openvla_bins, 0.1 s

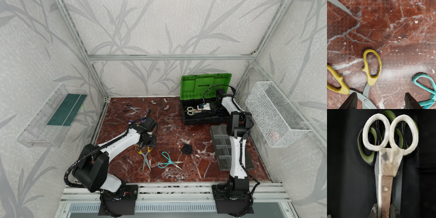R 309 11 1068, -53 30 79, -10 -95 29, 13. L -84 218 846, 15 45 88, 98 3 -18, 53. Camera 879, -1 -63 -77

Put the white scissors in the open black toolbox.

127 129 127 125 126 128 70 128 128 128 128 128 128 147
